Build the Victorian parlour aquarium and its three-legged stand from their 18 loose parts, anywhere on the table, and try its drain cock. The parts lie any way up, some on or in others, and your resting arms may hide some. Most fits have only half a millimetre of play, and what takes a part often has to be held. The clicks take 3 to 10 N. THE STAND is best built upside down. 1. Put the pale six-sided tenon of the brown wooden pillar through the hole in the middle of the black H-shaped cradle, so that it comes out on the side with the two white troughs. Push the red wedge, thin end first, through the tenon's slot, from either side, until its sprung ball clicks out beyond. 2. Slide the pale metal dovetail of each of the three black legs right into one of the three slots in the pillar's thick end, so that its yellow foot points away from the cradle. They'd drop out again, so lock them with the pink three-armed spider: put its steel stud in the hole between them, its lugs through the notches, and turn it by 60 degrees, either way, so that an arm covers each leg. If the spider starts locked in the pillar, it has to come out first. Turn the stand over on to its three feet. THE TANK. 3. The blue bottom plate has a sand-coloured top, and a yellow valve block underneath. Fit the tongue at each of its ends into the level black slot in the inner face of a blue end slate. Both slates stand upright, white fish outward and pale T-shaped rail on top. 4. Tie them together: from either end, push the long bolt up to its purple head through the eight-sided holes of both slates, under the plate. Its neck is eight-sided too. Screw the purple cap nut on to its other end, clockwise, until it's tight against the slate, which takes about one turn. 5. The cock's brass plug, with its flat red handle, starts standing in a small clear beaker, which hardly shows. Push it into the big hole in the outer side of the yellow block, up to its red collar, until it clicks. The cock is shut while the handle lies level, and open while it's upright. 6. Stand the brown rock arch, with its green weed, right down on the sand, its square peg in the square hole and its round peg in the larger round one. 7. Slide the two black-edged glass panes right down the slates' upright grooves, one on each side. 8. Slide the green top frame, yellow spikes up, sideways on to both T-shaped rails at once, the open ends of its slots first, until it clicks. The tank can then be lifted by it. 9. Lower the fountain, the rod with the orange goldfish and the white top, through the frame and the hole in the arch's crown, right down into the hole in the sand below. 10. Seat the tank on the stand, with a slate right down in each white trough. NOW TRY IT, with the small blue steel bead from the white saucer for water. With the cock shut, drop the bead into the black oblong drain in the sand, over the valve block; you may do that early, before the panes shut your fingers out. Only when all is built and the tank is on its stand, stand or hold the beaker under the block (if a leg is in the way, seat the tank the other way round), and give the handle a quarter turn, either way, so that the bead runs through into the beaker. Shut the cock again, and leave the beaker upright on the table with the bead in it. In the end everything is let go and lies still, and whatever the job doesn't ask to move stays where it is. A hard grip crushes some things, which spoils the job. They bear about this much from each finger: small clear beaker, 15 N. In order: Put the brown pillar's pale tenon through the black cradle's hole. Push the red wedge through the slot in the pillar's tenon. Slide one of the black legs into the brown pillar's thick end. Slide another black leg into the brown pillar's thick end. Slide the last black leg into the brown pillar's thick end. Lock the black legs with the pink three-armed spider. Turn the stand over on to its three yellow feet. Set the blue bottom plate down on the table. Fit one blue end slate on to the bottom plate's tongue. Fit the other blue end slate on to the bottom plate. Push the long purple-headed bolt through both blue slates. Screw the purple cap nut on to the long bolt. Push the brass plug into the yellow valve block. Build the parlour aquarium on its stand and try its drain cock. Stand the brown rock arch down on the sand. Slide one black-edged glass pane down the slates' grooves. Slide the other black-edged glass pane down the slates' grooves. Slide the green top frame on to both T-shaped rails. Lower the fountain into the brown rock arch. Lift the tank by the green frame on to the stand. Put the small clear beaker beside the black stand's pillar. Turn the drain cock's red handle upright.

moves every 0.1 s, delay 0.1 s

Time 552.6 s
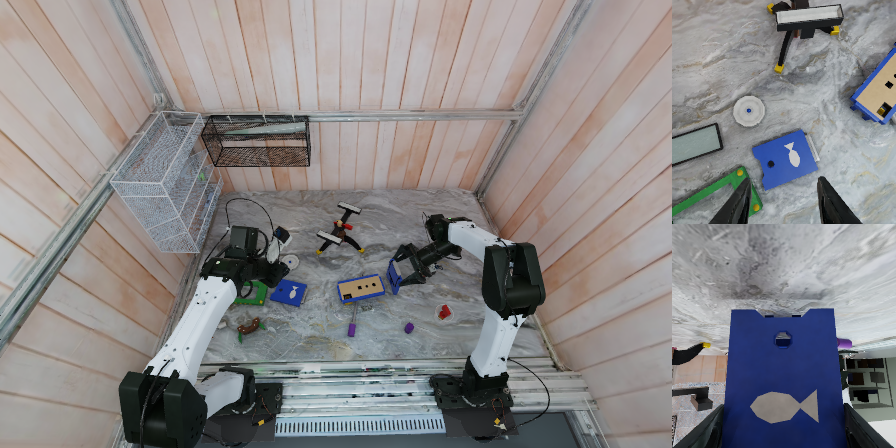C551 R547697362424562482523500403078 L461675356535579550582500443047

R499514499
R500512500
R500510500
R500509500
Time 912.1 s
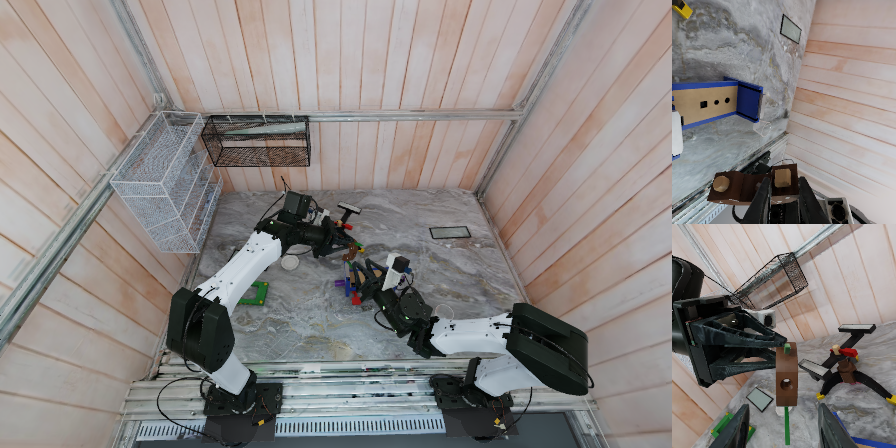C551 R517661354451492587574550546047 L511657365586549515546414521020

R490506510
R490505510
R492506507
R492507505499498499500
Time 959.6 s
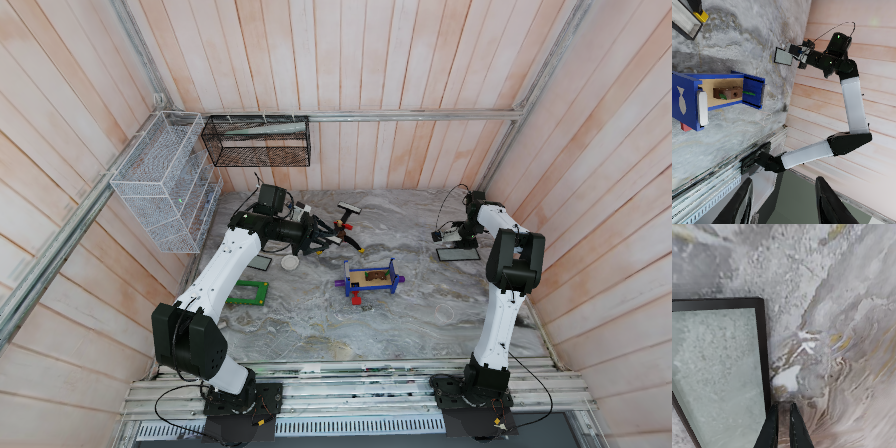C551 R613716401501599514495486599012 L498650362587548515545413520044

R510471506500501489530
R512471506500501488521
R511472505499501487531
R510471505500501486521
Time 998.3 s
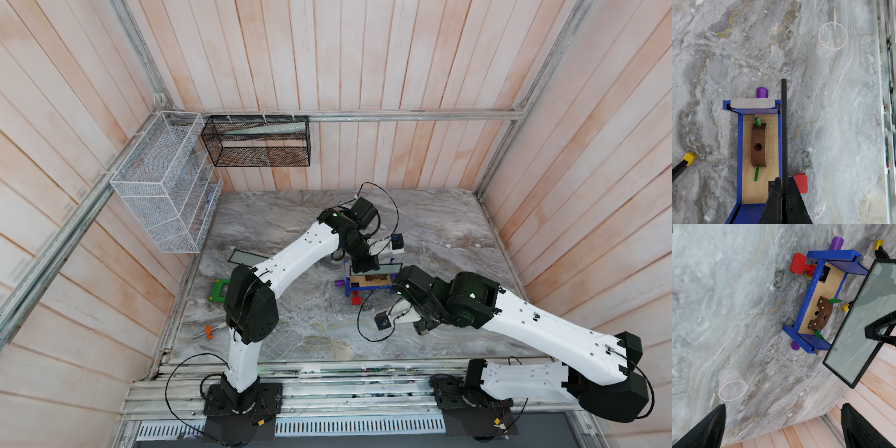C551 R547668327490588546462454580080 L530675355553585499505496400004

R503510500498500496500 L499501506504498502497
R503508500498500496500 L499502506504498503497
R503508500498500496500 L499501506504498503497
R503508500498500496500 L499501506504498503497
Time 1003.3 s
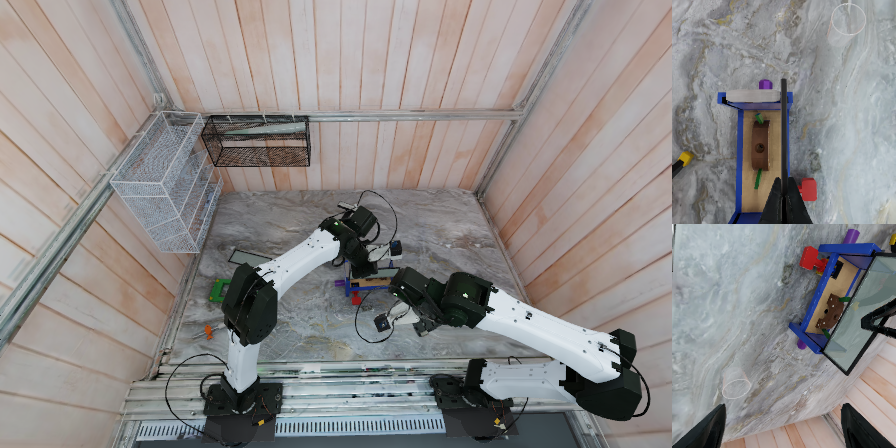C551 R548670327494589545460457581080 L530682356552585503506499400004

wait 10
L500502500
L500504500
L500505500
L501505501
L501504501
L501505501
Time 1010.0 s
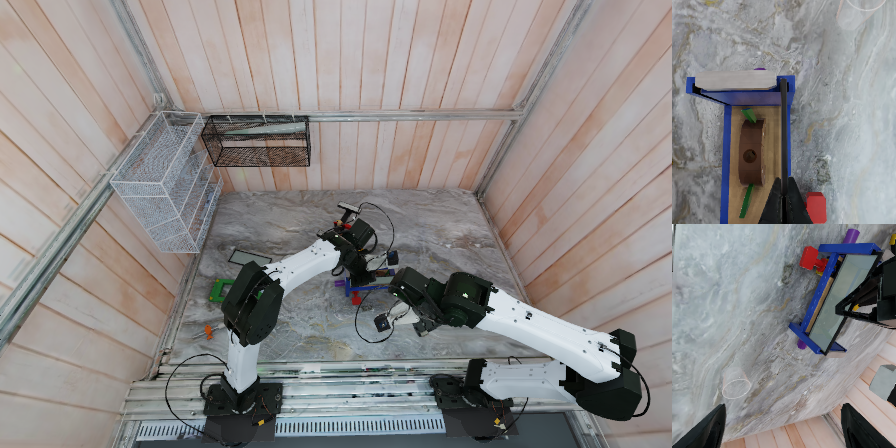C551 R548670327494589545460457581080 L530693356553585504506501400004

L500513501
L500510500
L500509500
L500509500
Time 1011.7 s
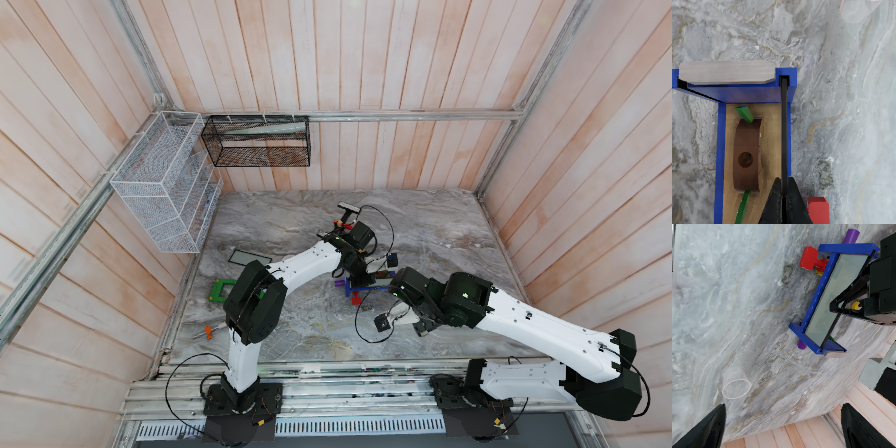C551 R548670327494589545460457581080 L530696356552585503506500400004

L500503500
L500503500
L500502500
L500503500
L500503500
L500503500
L500502500
L500502500
L500503500
L500503500500500500517
L500502500500500500517
L499503499499500501509
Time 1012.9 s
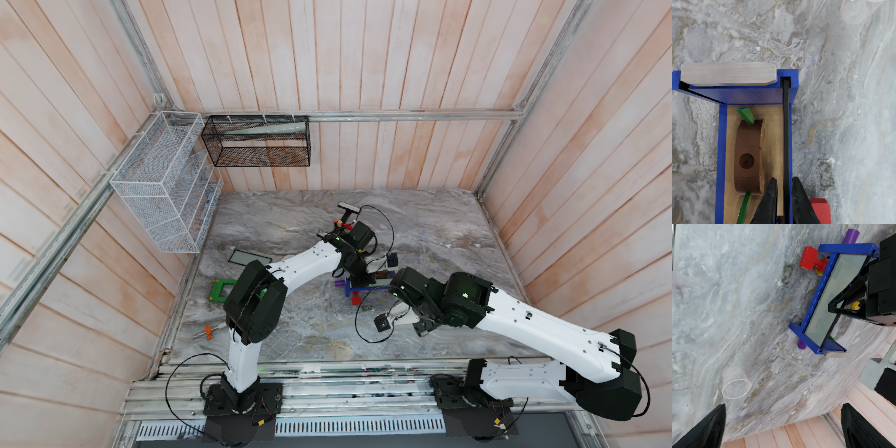C551 R548670327494589545460457581080 L530696356553585504506501400020

L498503498
L498503498
L498502498
L498502498
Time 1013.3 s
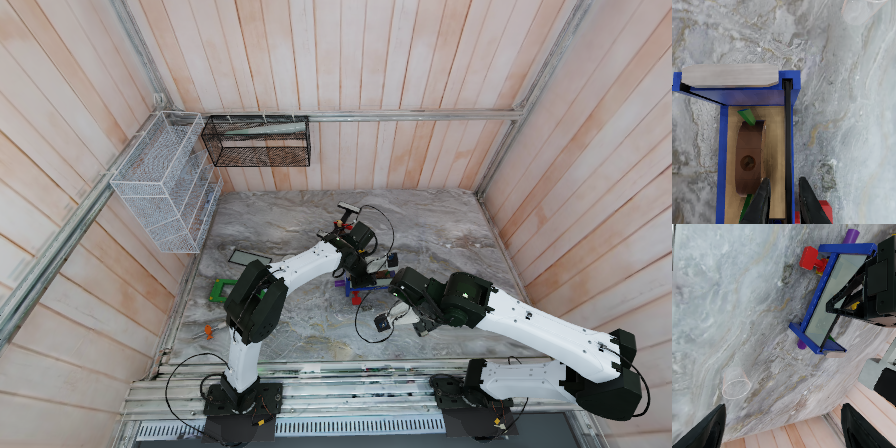C551 R548670327494589545460457581080 L530697356553585504506501400020

L498501498
L498501498
L498501498
L498501498
L498501498
L498501498
L498501498
L499500498
hold
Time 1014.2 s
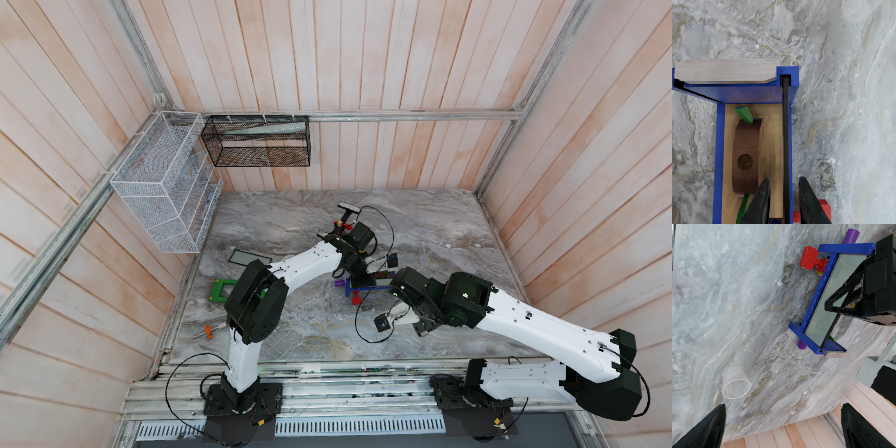C551 R548670327494589545460457581080 L530697356552585503506500400020

hold
hold
L497494500
L495488500
L491480500
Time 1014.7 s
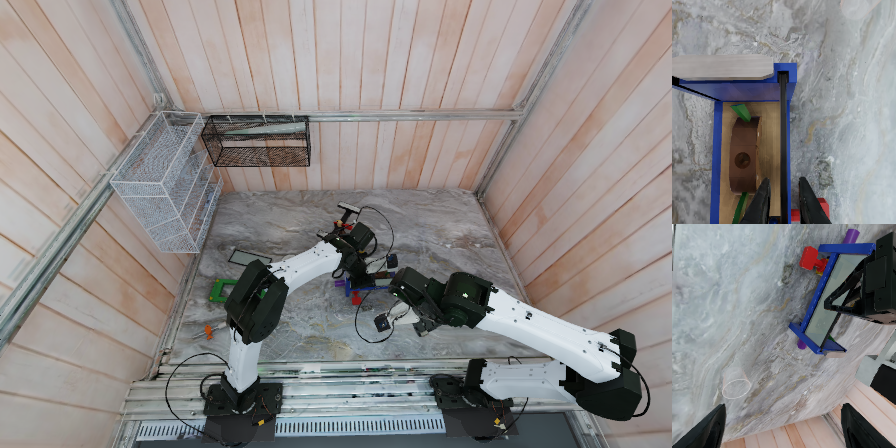C551 R548670327494589545460457581080 L529698355551586502506499400020

L489473501
L487465500502501498500
L485458501503501497500
L479454503502496497500
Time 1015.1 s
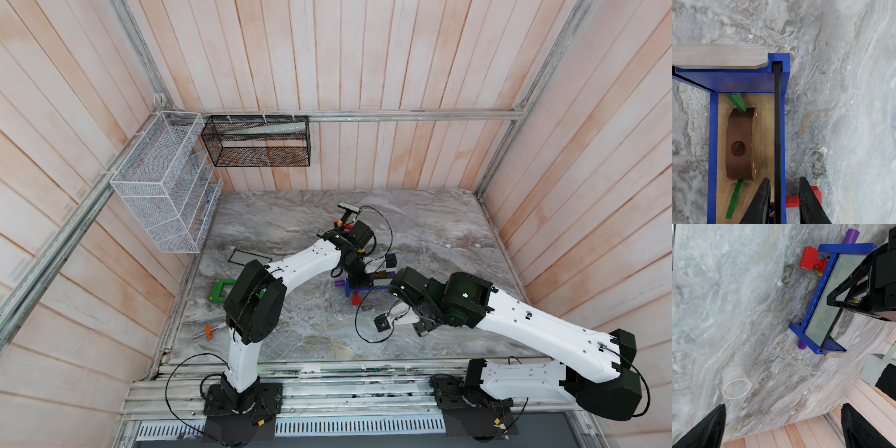C551 R548670327494589545460457581080 L527695355549587500506497400020

L475454504500492498500
L471464505497485500505
L469474506494480502505
L467481507493476503507
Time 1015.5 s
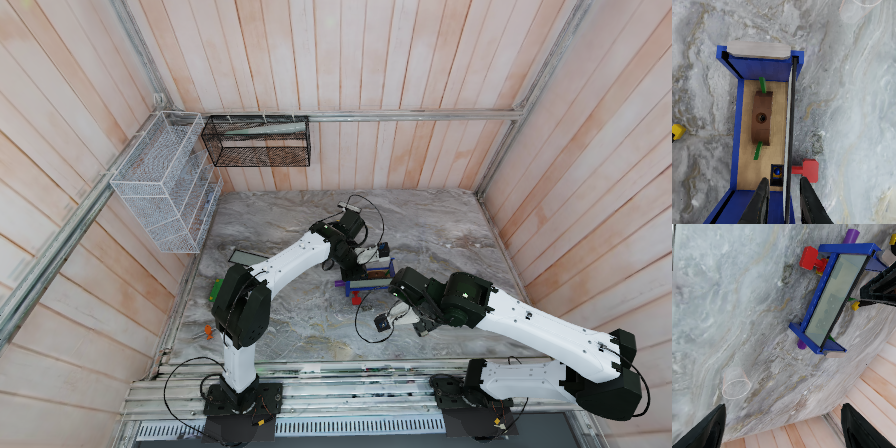C551 R548670327494589545460457581080 L520686357548587504517495402025

L467484509493474504500
L466483510494473504505
L466482510495472504500
L465481511495472503505
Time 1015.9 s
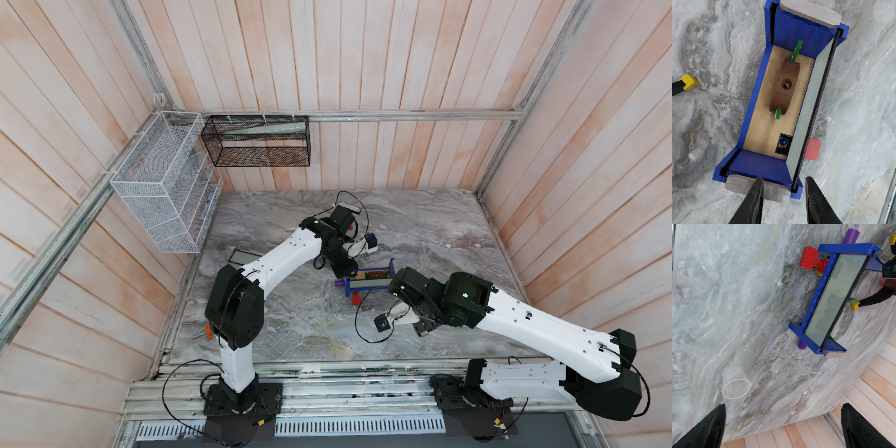C551 R548670327494589545460457581080 L511685359542591506541488410031

L465480511496471503500
L465481512496471503506
L465481511496471503500
L465482511497470503505
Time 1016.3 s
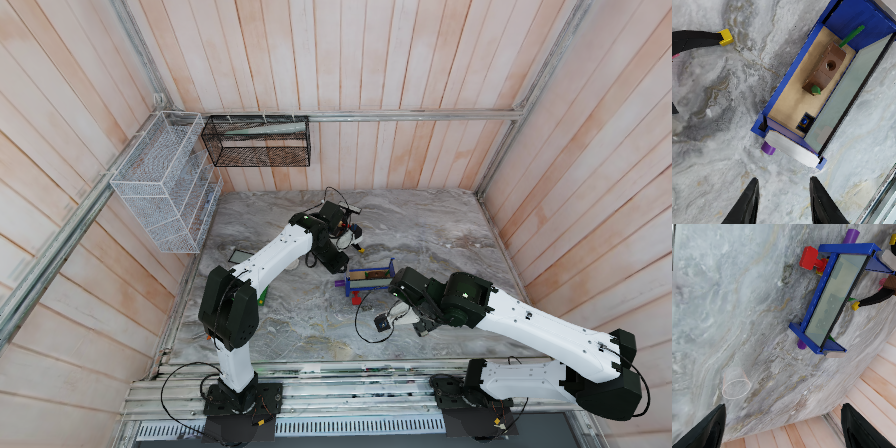C551 R548670327494589545460457581080 L502684363535593510564484425038

L464483510497470503500
L464483510497470503505
L464484511498470503500
L464486511498470503506
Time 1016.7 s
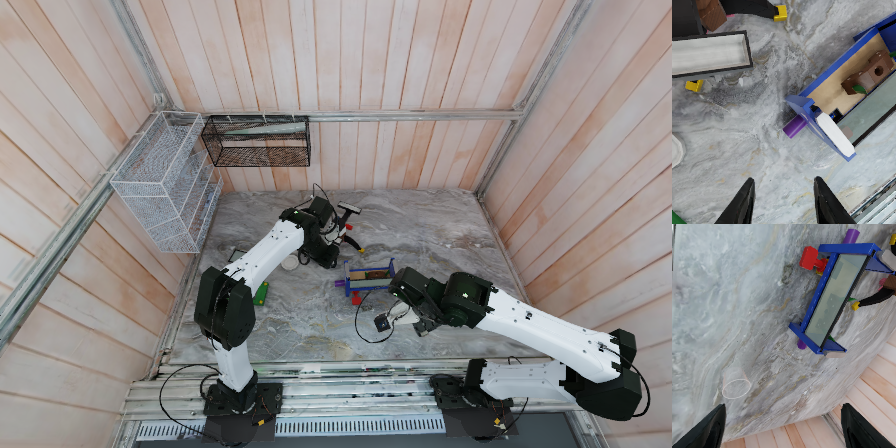C551 R548670327494589545460457581080 L493683366528595514583483447044

L464487510498470503500
L464488509498470503505
L464489510499470504500
L463492509499470504505
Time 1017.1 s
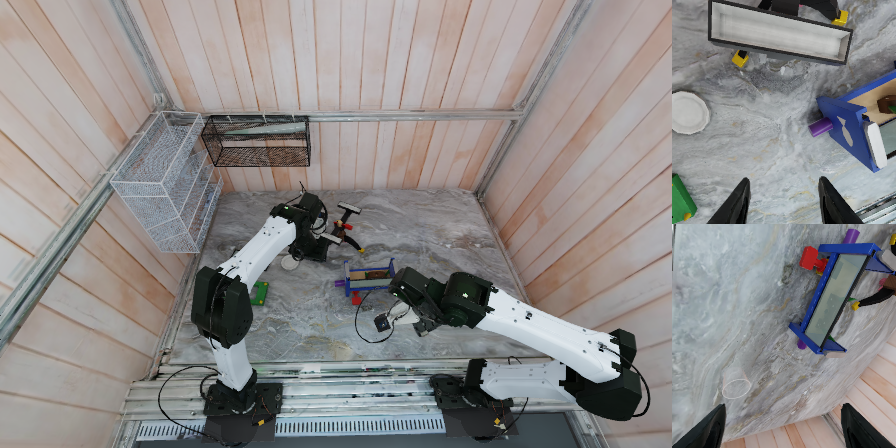C551 R548670327494589545460457581080 L484683369520597516595485473050

L463494509499470504500
L463496510498469504506
L463498510498469504500
L463501510498469504506
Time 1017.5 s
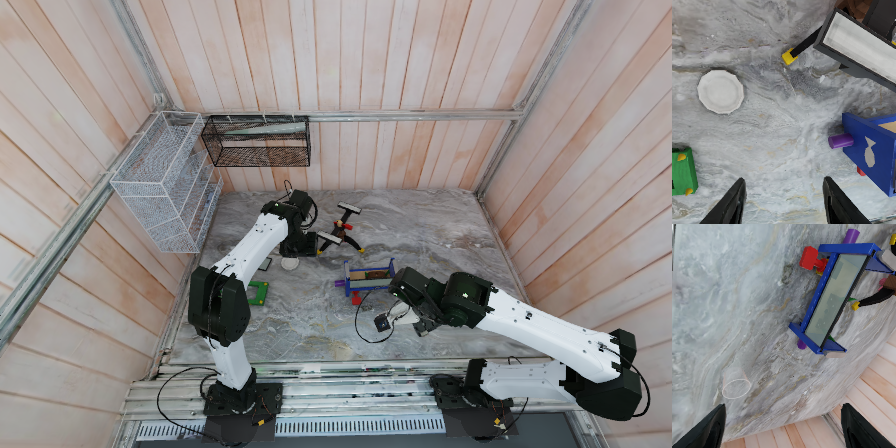C551 R548670327494589545460457581080 L476682372514597518599487497056

L463506509497470505500
L462510509497470506505
L462510509497470506500
L462510509498469506506
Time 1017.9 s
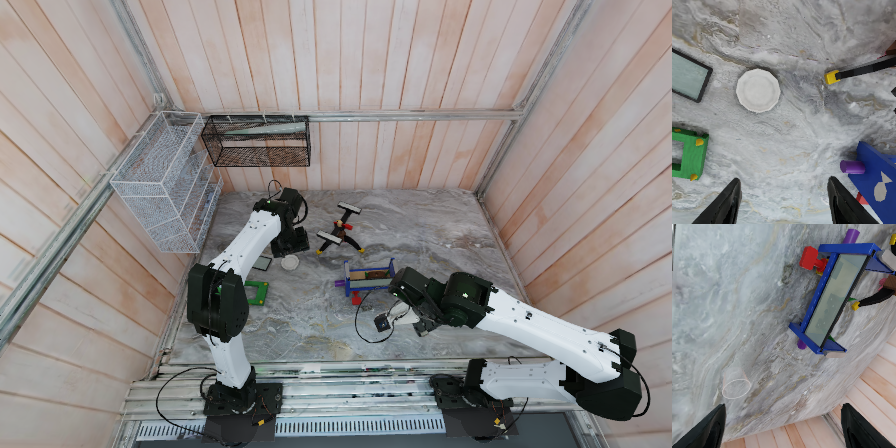C551 R548670327494589545460457581080 L466685375505598518595490529063

L462510509498469505500
L462511509499469506505
L462512510499469506500
L462512510500469506505
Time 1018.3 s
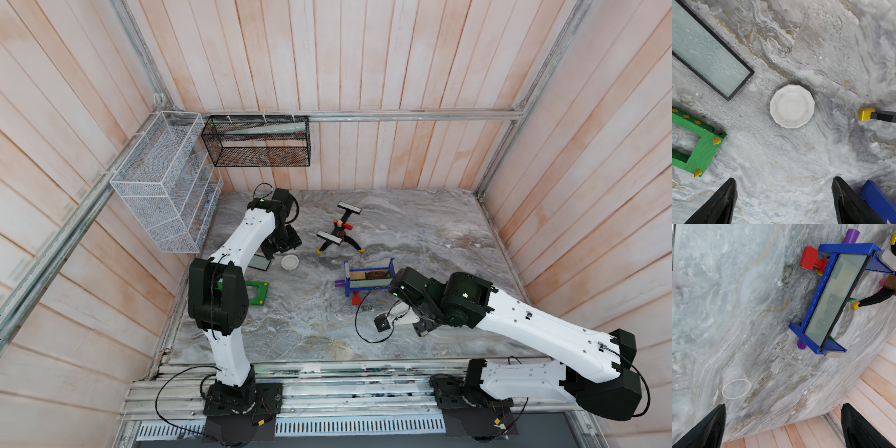C551 R548670327494589545460457581080 L456689378496599515583495555070

L461512511500469506500
L461512511501470507506
L461512512502470507500
L461512511502470508506
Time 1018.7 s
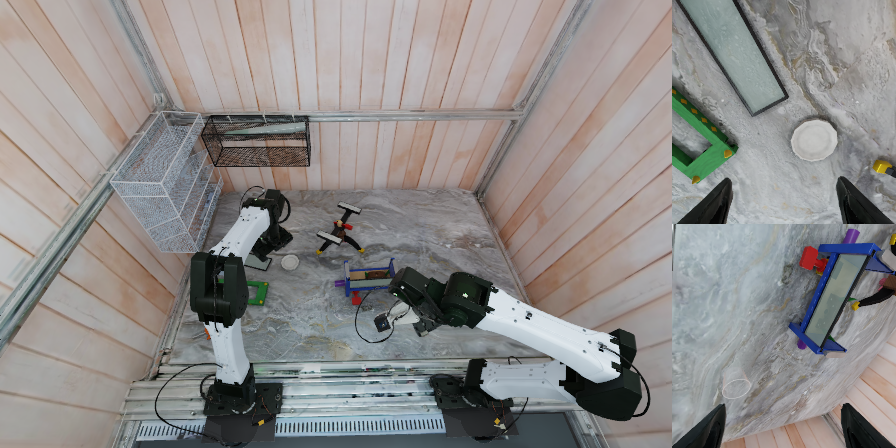C551 R548670327494589545460457581080 L447694381489599512565498576077

L461512510502469508500
L463511509502472508505
L466511507502475507500
L470509505501479507500
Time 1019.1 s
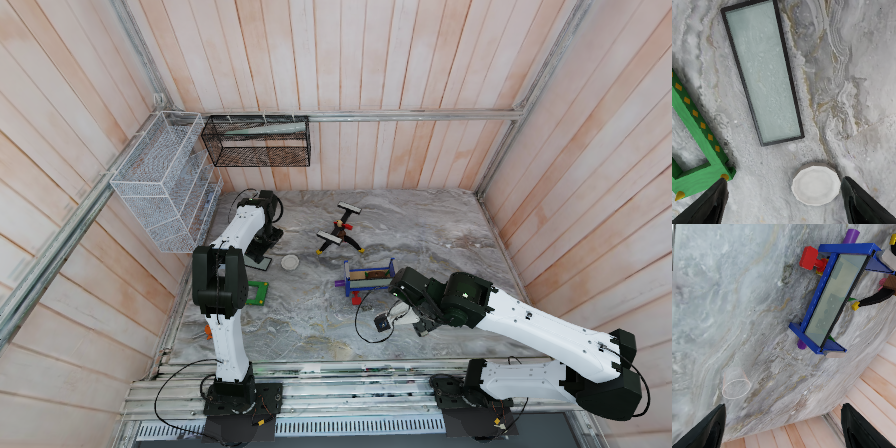C551 R548670327494589545460457581080 L438699385482598509543500590083

L477505503501485506500
L481506501501490506500
L485506499500493505500
L485508498499495505500
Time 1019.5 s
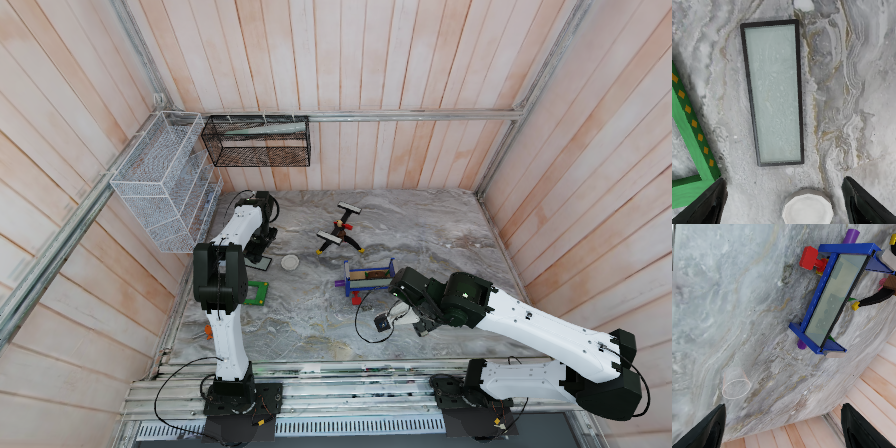C551 R548670327494589545460457581080 L435701387479597509533498595083

L485511496498496504500
L485513495497496504500
L486513493497497504500
L487514493497497504500
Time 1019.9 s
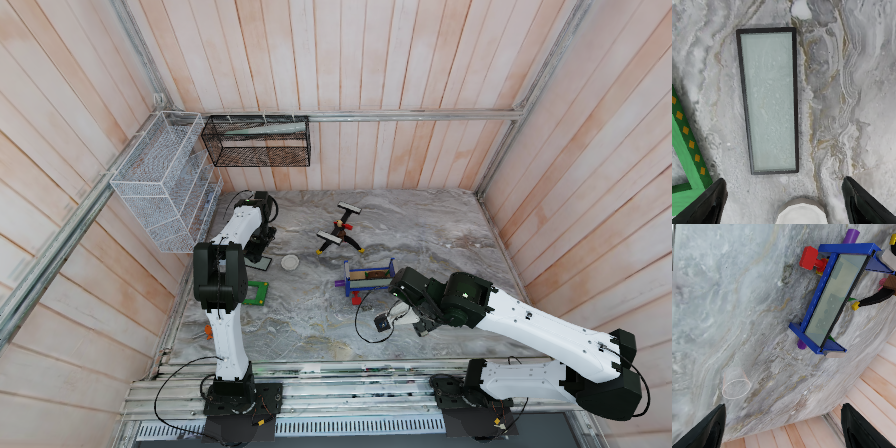C551 R548670327494589545460457581080 L434703388478597510531497595083

L488511492497497504500
L488508492497497504500
L488506492497498504500
L488506491496498504500
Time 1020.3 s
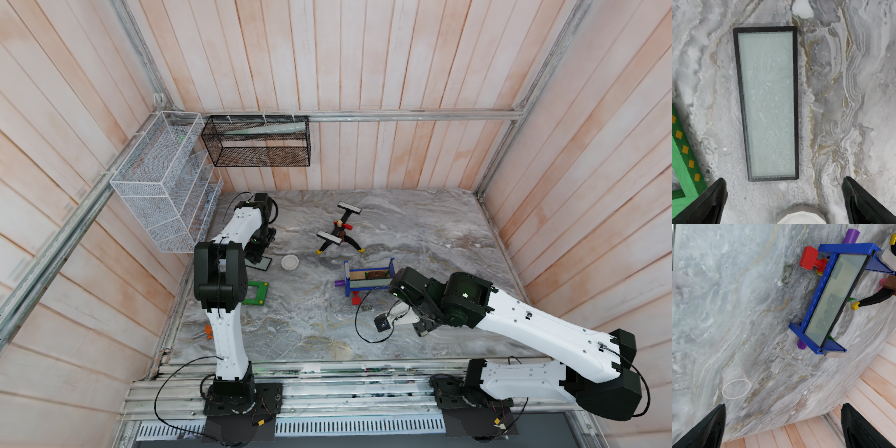C551 R548670327494589545460457581080 L433704388478597510530497595083

L489505491496498504500
L489505490496498504500
L489505491496498504500
L489505491496498504500
L489505490496498504500
L489505491496498504500
L489505491496498504500
L489505491496498504500
L489505491496498504500
L489505491496498504500
L491504491496498504500
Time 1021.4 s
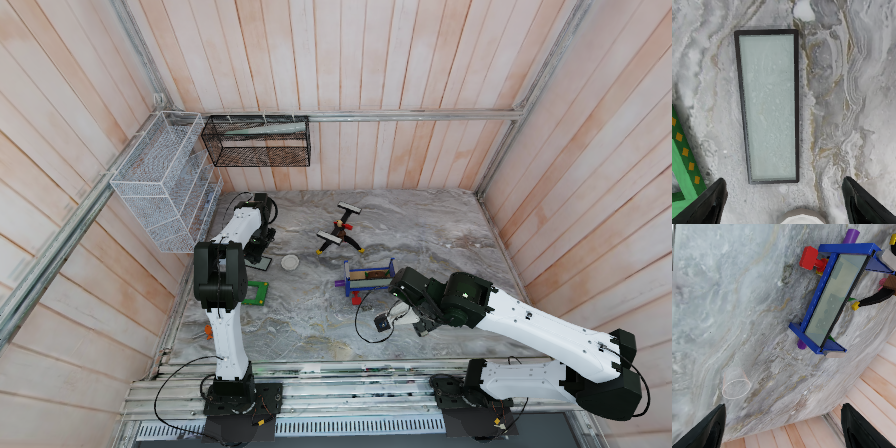C551 R548670327494589545460457581080 L432705388477597510529497596083

L494503492497499503500
L497502494
L499501495
L499500496
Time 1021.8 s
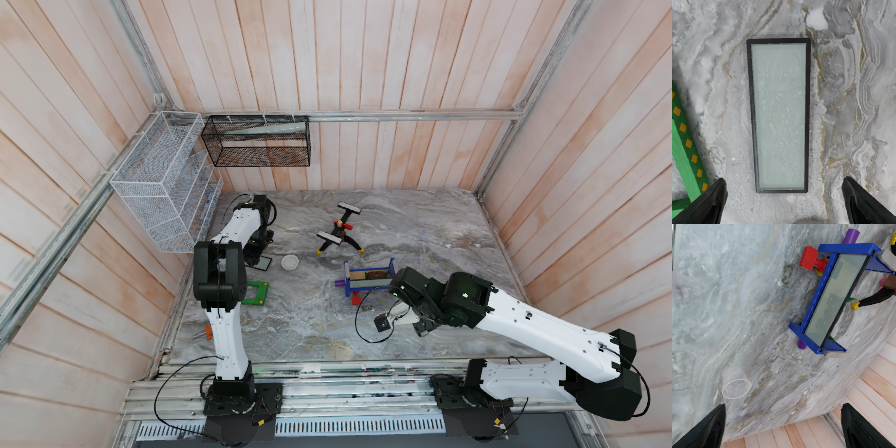C551 R548670327494589545460457581080 L431706387475597507529500596083

L500499497
L500499498
L500498498
L500498498
L500498498
L500498498
L500498498
L500498498
L498505500
L497511501
L497510502
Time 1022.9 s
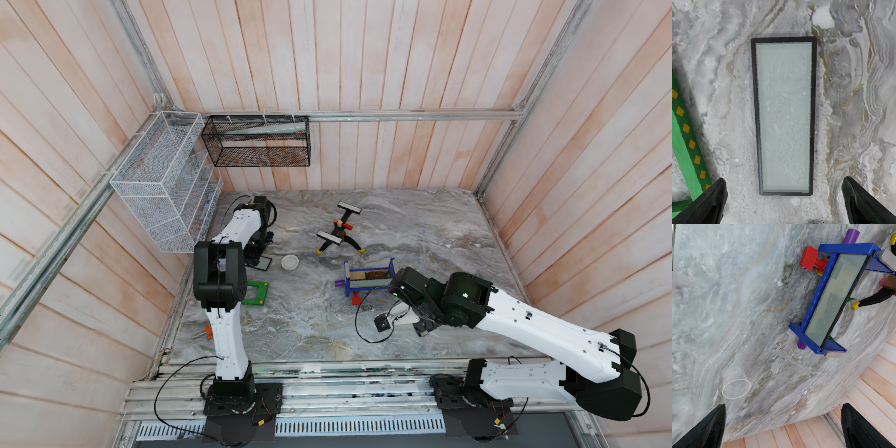C551 R548670327494589545460457581080 L430707386475597506528501596083

L496512504
L496513506
L496516505
L497513504
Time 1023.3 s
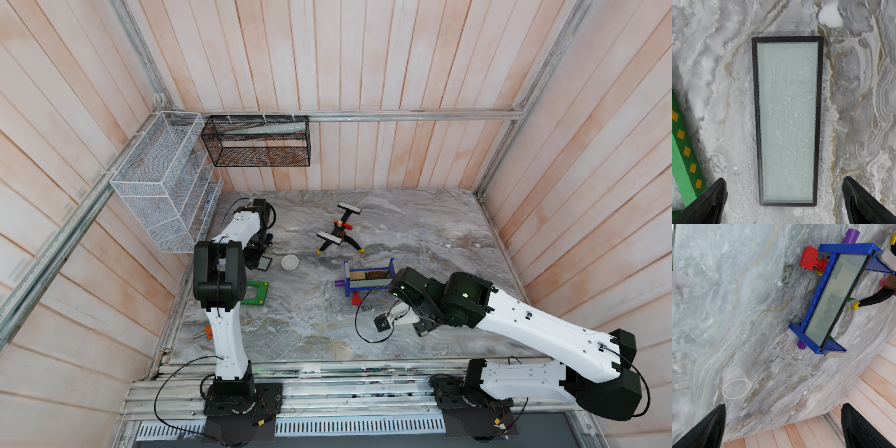C551 R548670327494589545460457581080 L429710386474596506528501596083

L498511505501500499500
L498510505
L498512505
L497514504
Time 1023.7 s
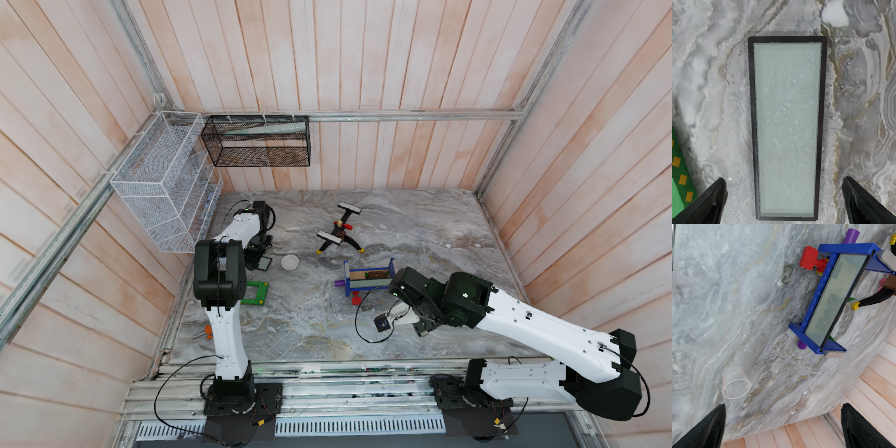C551 R548670327494589545460457581080 L428712386474596507527500596083

L498513504
L499510504
L500506504
L501504504
